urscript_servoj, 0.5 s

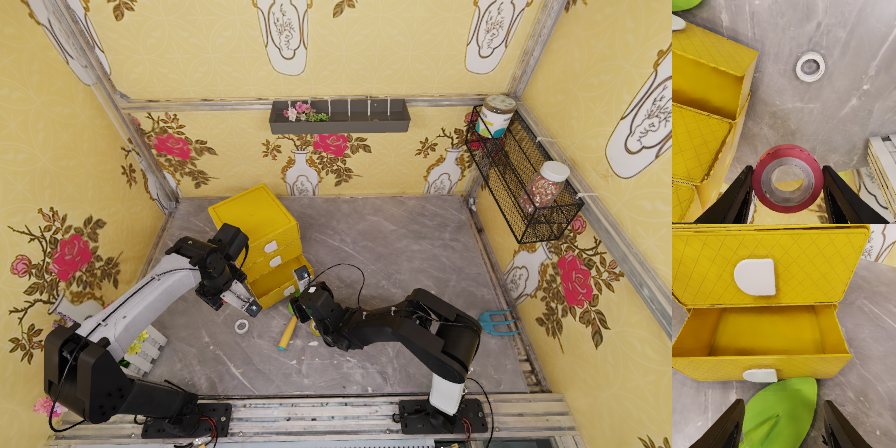R joints 56 102 44 26 21 13, 302 40 80, 74 47 -49, 53 -85 -2, 58. L joints -24 83 71 -70 -12 102, 264 228 150, 21 15 -97, -81 58 -9, 53. Camera -131 -62 885, 65 0 -76, -1 -100 -2
servoj([0.9795, 1.7823, 0.7757, 0.4575, 0.3599, 0.2321]) # right
rq_move(91) # right
servoj([-0.4234, 1.4511, 1.2348, -1.2165, -0.2147, 1.7804]) # left
rq_move(104) # left

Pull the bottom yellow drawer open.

servoj([0.7580, 1.5810, 0.6155, 0.4370, 0.1495, 0.0926]) # right
rq_move(92) # right
servoj([-0.6137, 1.7154, 1.4611, -1.2168, -0.2555, 1.7873]) # left
rq_move(116) # left
